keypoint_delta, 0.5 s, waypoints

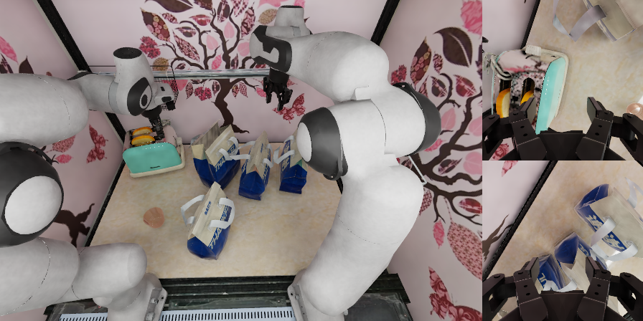R 130 511 741, -5 100 -2, 60 1 -80, 58. L -331 557 641, -10 98 19, 43 22 -88, 64. Camera 881, -1 76 65, 100 1 0

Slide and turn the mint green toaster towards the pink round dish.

R500500500503500496497500504 L424584525487503518517484533
